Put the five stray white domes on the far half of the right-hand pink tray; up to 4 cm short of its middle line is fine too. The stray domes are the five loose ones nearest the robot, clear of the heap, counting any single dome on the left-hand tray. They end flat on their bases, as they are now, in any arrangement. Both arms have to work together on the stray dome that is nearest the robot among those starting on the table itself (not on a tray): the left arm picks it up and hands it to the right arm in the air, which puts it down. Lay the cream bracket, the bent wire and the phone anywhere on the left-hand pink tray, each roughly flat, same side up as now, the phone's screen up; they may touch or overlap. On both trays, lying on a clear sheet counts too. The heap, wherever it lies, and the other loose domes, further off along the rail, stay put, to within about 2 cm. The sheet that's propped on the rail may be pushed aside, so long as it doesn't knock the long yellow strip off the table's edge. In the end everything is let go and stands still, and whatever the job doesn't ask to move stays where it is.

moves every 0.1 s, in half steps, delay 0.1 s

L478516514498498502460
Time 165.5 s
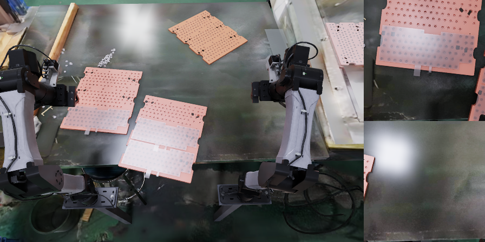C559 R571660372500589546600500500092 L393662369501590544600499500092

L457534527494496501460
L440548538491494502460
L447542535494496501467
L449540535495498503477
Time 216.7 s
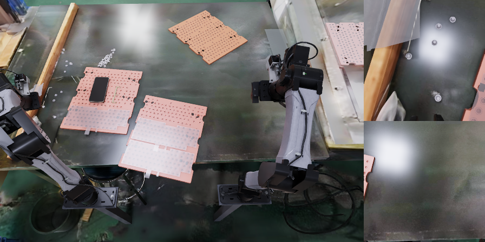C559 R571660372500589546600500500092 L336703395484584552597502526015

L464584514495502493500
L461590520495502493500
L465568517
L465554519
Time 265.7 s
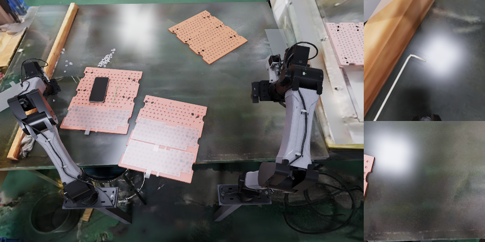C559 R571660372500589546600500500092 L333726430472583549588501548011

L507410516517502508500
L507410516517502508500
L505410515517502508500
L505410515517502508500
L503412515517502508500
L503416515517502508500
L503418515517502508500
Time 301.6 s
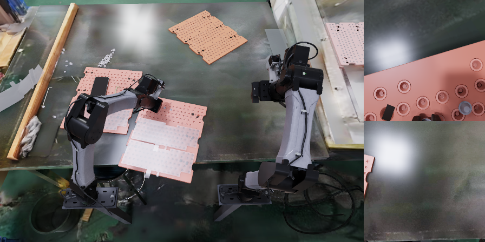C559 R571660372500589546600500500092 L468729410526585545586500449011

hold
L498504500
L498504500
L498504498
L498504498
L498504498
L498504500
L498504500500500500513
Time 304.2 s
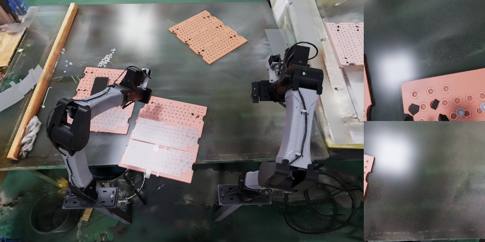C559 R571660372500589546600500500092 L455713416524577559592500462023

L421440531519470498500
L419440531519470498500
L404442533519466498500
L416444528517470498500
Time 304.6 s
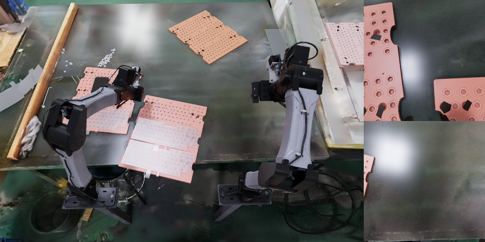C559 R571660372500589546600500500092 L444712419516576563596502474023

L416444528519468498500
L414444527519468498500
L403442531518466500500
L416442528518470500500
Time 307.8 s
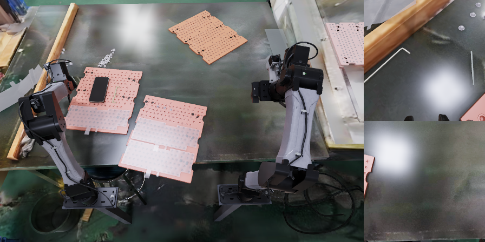C559 R571660372500589546600500500092 L349713428445564554572502570023

L422494519509484506500
L434498528511490507500
L441502534509492506500
L447504535509494506500
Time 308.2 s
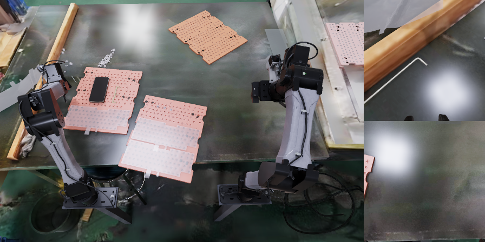C559 R571660372500589546600500500092 L340718430442564550566502575023

L453500534509496506500
L456494529509498506500
L464482523509498506500
L466478523509500506500
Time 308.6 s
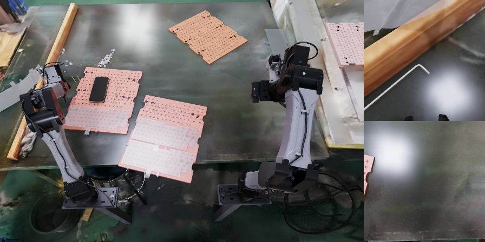C559 R571660372500589546600500500092 L335724433441564549565502576023

L470478524507500506500
L469482526507500506500
L470488522505500505500
L471490518505500505500
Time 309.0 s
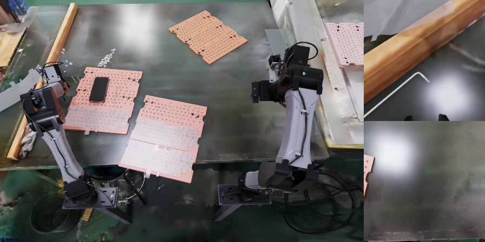C559 R571660372500589546600500500092 L334724435440563550565501576023

L469490518505502505500
L471484518505502505500
L474478517507502506500
L478472515507502506500
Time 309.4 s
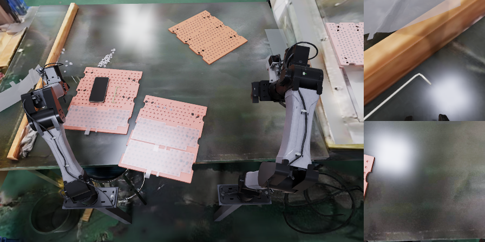C559 R571660372500589546600500500092 L332727435440563549564501576023

L480472514507502506500
L480474514505502503500
L481474512505500503500
L481474512505500503500
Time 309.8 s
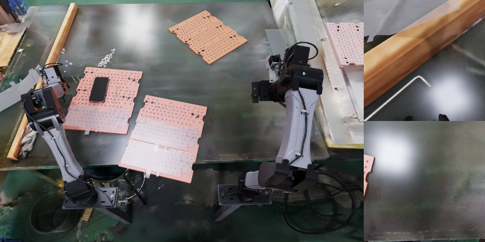C559 R571660372500589546600500500092 L332726436440562550565501576023

L481478510505500503500
L481478510
L481478510
L481478510
L481478510
L481478510
L484482509
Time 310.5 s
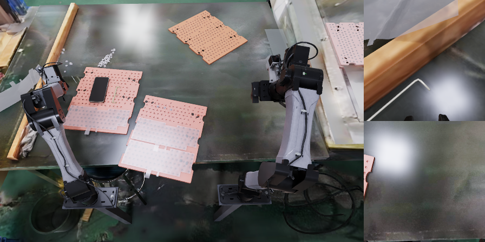C559 R571660372500589546600500500092 L331725436440562551564500576023

L491490504
hold
hold
hold
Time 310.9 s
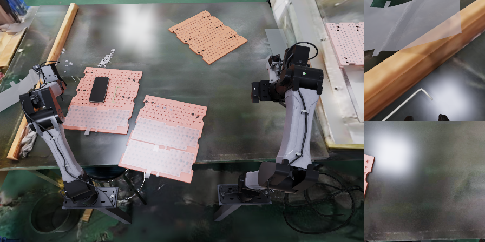C559 R571660372500589546600500500092 L329723437439560551564500577023

hold
L496508507498502502483
L491514512500502502483
L486518515500502500493
L483518512
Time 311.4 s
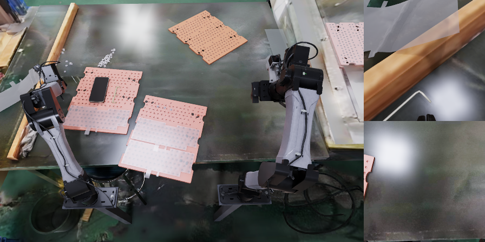C559 R571660372500589546600500500092 L329725438439560551565501576003

L480512514
L478510514
L482512514
L485514513
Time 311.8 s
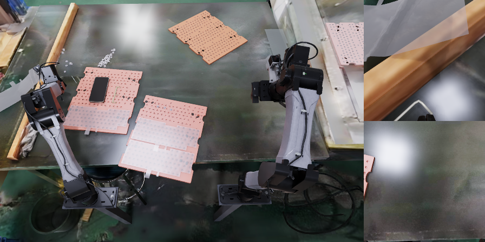C559 R571660372500589546600500500092 L326728440439560552565500576002

L490510510
L490508508
L490506508
L488508506
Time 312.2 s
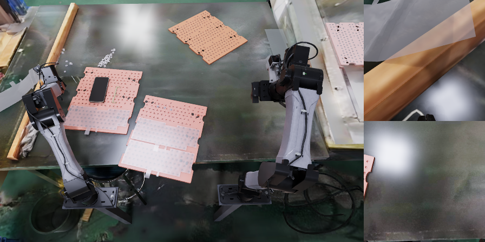C559 R571660372500589546600500500092 L324730442439560552565500576002

L491514502
L494518501498498500500
L496512499
L497512497
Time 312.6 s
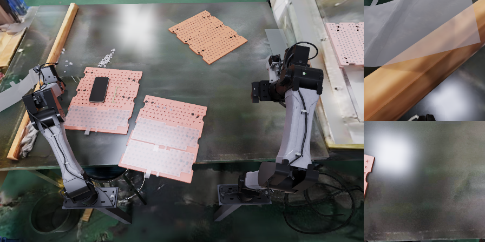C559 R571660372500589546600500500092 L323731443439560552565500576002

L499514496
L499514496
L499514496
L499514494
L499514494
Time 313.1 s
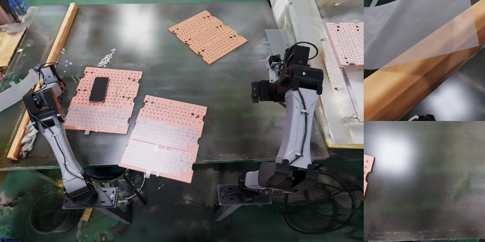C559 R571660372500589546600500500092 L323731444439559553565500576002

L499514494
L499514494
L499514494
L499514494
L499512494
L499512494
L500512492
L500512492
L500512492
L500512492
L500512492
L500512492
L500512492
L500512492
L500512492
L500512492
L500512492
L500512492
L500510492
L510510490
L523510489
L532512487
L544510486495500497500
L553508485493502496500
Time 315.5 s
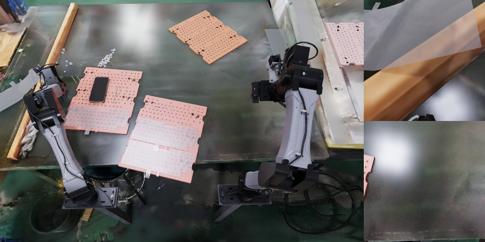C559 R571660372500589546600500500092 L323731444437557553564499577002

L559508483491502494500
L565502484489504493500
L569498487490506491500
L568478491495506493500
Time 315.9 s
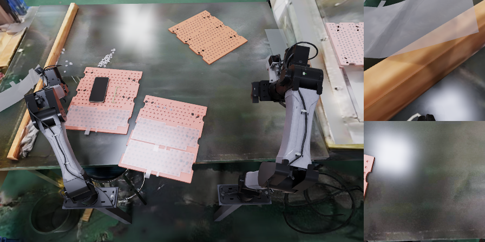C559 R571660372500589546600500500092 L325731442435555552562500578002

L564460496499508494500
L555438500505508497500
L543416508509508498500
L534398512514506501500
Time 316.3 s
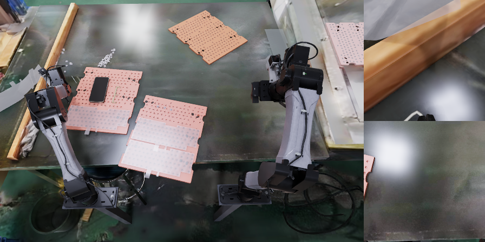C559 R571660372500589546600500500092 L330731440436558551563501578002

L527378518520506503500
L526378522522506503500
L523378526524506503500
L522386528524506503500
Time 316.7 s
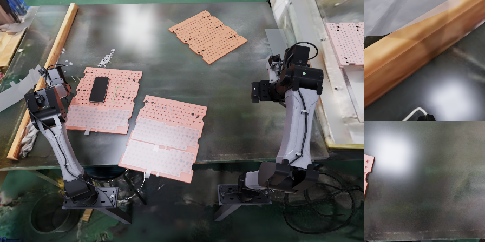C559 R571660372500589546600500500092 L330730438436559549563502578002

L522394528524506503500
L522396528522506503500
L522396528524506503500
L522396528524506503500
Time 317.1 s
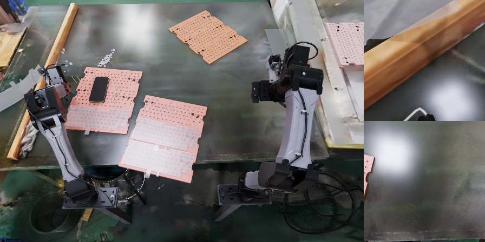C559 R571660372500589546600500500092 L330729438436559549563502578002

L522394530524506503500
L522394530524506503500
L522394530524506503500
L522394530523506505500
L522394530523506505500
L520400527523506505500
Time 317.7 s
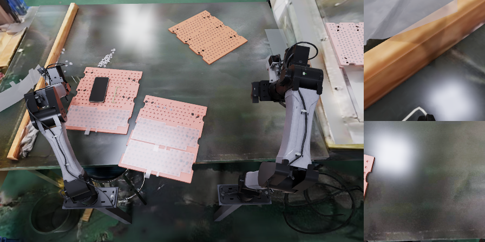C559 R571660372500589546600500500092 L331728439436559550563502578002

L517408524521504505500
L514414522520504503500
L514416522520504503500
L514416522519504504500
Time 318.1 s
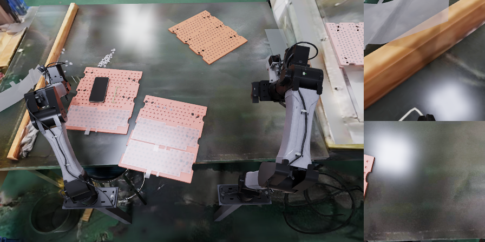C559 R571660372500589546600500500092 L332726439437558551563501578002

L514416522519504504500
L514416522519504504500
L514416522519504504500
L514416522519504504500
L514416522519504504500
L512422519518504504500
L507440514514504503500
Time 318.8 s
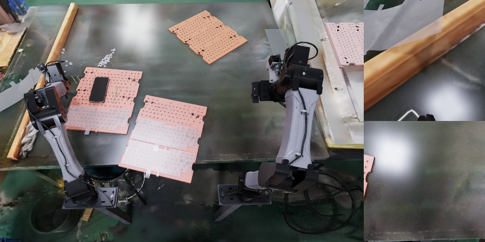C559 R571660372500589546600500500092 L333722440436556553564499577002

L502468509510502500500
L499492506
L499498504
L499498504
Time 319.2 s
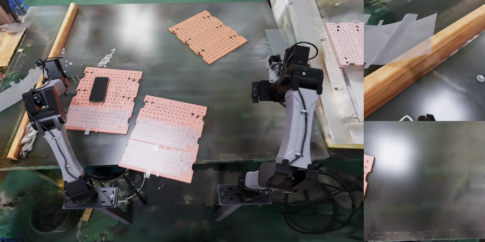C559 R571660372500589546600500500092 L333716441436553555564497577002

L503494488493514496517
L506492473485526493517
L509486459476538490510
L503480449472542489500
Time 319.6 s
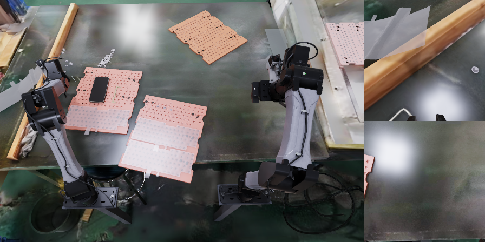C559 R571660372500589546600500500092 L336716440442557558569497572019

L498484444467544490500
L504498439463546490500
L514512438460550487500
L521514437458552486500
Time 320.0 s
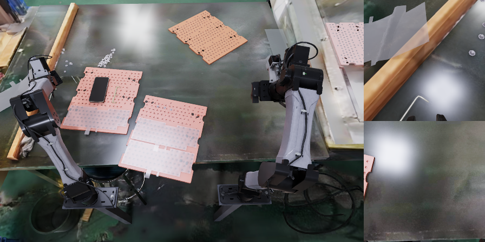C559 R571660372500589546600500500092 L335711433455566560580501559019

L520506439460552485500
L517488442464552486500
L514476448468550487500
L514476446468552487500
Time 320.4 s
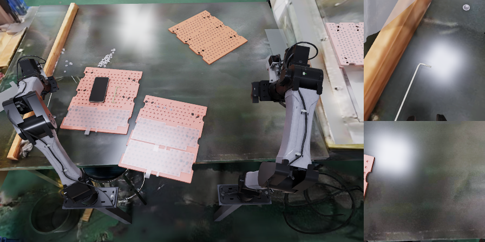C559 R571660372500589546600500500092 L337713425473580554591504540019

L514488450466552486500
L514504450465552484500
L508536457465544482500
L505576460464538479500
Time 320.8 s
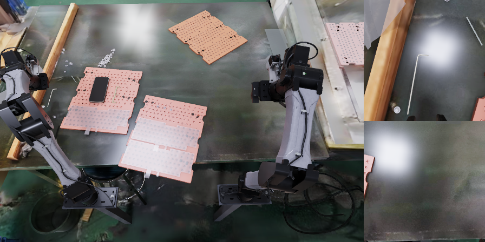C559 R571660372500589546600500500092 L337702421484585551598506520019

L498606473468526480500
L491608486475518482500
L483594502483512486500
L476580513490508490500
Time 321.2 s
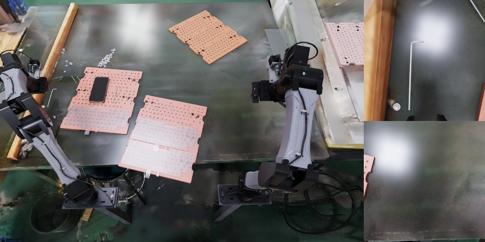C559 R571660372500589546600500500092 L336710419493590542600503509019

L476574515492506490500
L479572510492506490500
L480570506492506490500
L486562497490504490500
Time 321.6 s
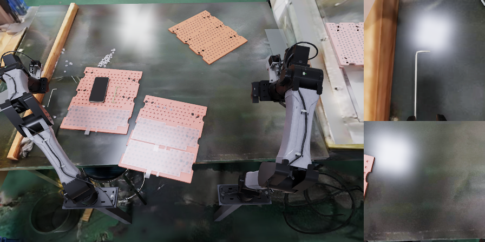C559 R571660372500589546600500500092 L332716424493590542600504507019

L489560495491504488500
L491558494491504488500
L491560494490504490500
L492566492491504488500
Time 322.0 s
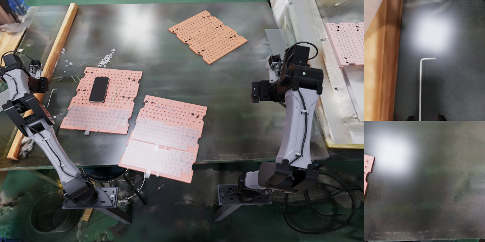C559 R571660372500589546600500500092 L331717426493590543600504507019

L492566492491504488500
L490566491490504490500
L492560488490504490500
L495556487490504490500
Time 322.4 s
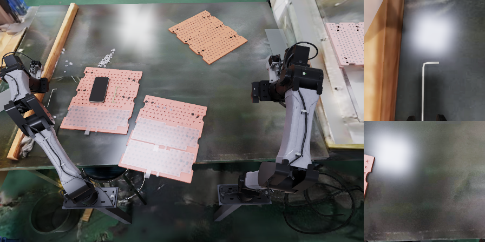C559 R571660372500589546600500500092 L329720427494590543600504507019

L497552485490504490500
L497550485490504490500
L498552483490504490500
L498554483490504490500
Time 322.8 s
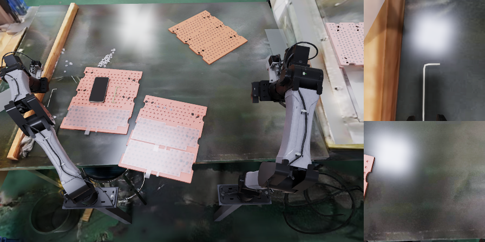C559 R571660372500589546600500500092 L329720428493590543600504507019

L498556481490504490500
L498556481490504490500
L498556481490504490500
L498556481490504490500
L498556481490504490500
L500552484490502490500
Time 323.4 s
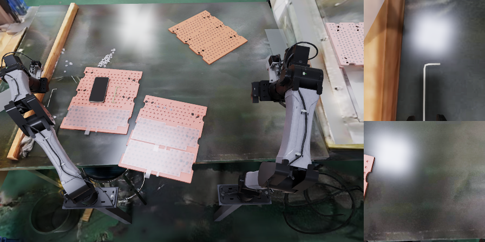C559 R571660372500589546600500500092 L329721427494590542600503507019

L503540486492502490500
L506518493495502495500
L506498501
L505492503
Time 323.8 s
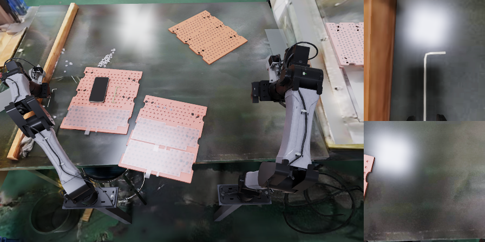C559 R571660372500589546600500500092 L328728425498592538600500506019

L505490503
L505492503
L505490503
L505490505
L505492503
L505492503
L503490505
L505492505
L505490505
L503498507
L502508509
L500516510
L500522510
L499518512
L497516514
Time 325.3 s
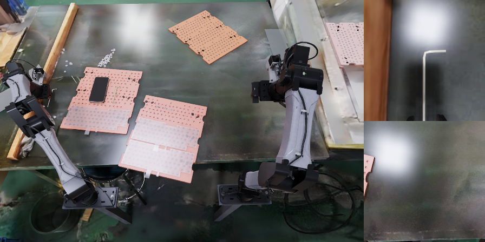C559 R571660372500589546600500500092 L329730425499593537600499506019

L497516514
L497516514
L499520512
L500524508502502498500
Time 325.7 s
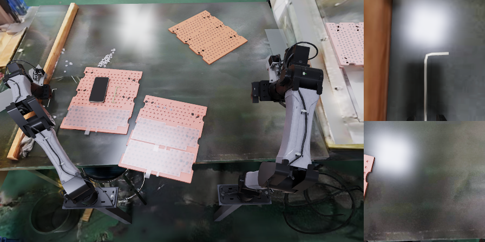C559 R571660372500589546600500500092 L328731425498593538600499506019

L501522506
L501516506
L501512506
L501512506
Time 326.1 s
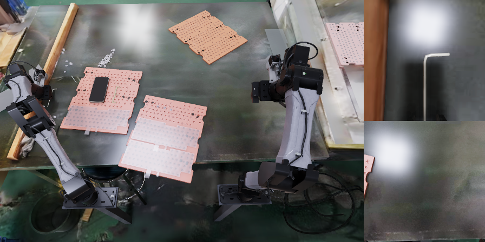C559 R571660372500589546600500500092 L328732426499593538600499506019

L501512506
L501512506
L501512506
L501512506
L501512506
L501512506
L501512506
L501512506
L501512504
L502512502
L502512500
L502512498
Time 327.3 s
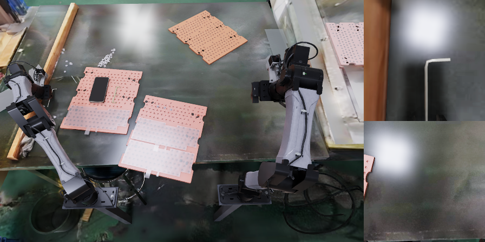C559 R571660372500589546600500500092 L328732427499592539600499505019

L502512498
L502512498
L502512498
L502510498
L503512497
L502510498
L503512497
L503510497
L503512497
L503512497
L503512497496500499495
L503512497496500499495
L503510497496500499495
L505510495496500499495
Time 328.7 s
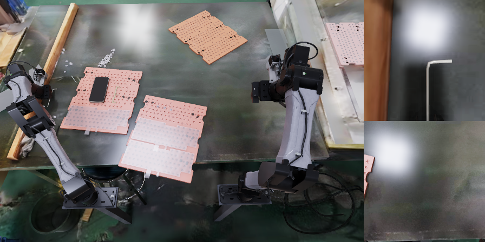C559 R571660372500589546600500500092 L328732427498592540600499505015

L505512495496500499495
L507512495497500497495
L507510495497500497495
L508512494495500497495
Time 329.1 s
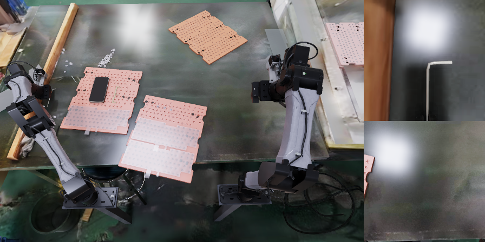C559 R571660372500589546600500500092 L327732427498591540600500505004

L508512494
L508512494
L508510494
L508512492495500497508
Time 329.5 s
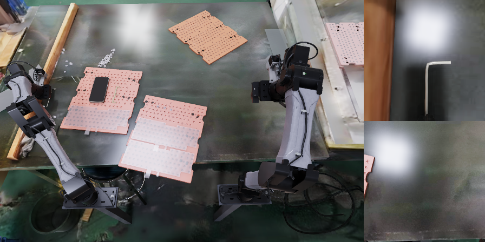C559 R571660372500589546600500500092 L327732427498591541600500505002

L508510492
L510512492495500497500
L510512492495500497500
L510512492495500497500
L508512492495500497500
L510512492495500497500
L508512492495500497500
L508512492495500497500
L508512492
L510510492
L507488495498500500500
L505466497502500502500
L504444499505500505500
L504424501508500508500
L517402498512500509500
L528382494516500512500
L543368491519500515500
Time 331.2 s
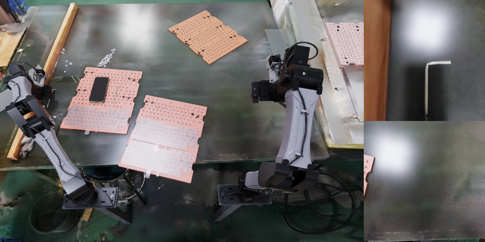C559 R571660372500589546600500500092 L329732425499592539600499505002

L547354501527500518500
L533364518528500521500
L537368525528498521500
L544376524528496521500
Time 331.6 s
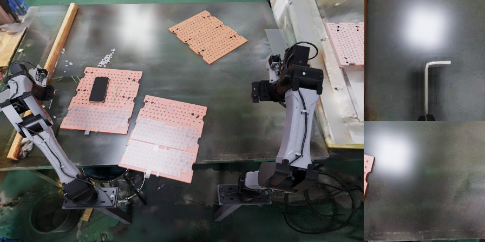C559 R571660372500589546600500500092 L337724421499591541600500503002

L561384518517496514500
L569376528514498511500
L570372535510498509500
L547386521508494508500
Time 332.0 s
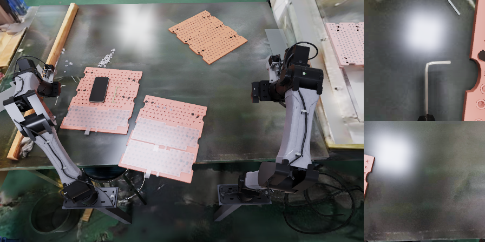C559 R571660372500589546600500500092 L348719423499590543600501500002

L547384517506492508500
L555390512503492507500
L566384517501494504500
L554398514503494505500
